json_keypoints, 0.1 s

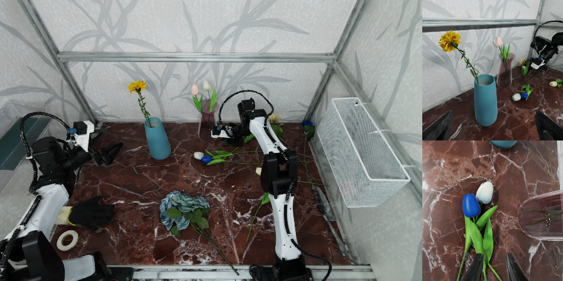R 516 -118 110, 15 58 -80, 97 8 24, 24. L 378 282 299, 76 -64 -10, -65 -76 2, 94. Camera -115 -63 885, 64 0 -77, 0 -100 0
{"right": {"points": [498.2, -188.4, 205.4, 495.1, -120.3, 104.2, 537.2, -116.7, 114.8]}, "left": {"points": [287.2, 359.3, 310.5, 341.4, 238.3, 300.1, 415.2, 325.7, 297.8]}}

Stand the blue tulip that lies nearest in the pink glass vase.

{"right": {"points": [489.4, -179.6, 194.1, 474.5, -121.2, 88.1, 516.5, -113.2, 95.5]}, "left": {"points": [287.1, 359.3, 310.4, 341.2, 238.3, 300.0, 415.3, 326.0, 297.7]}}
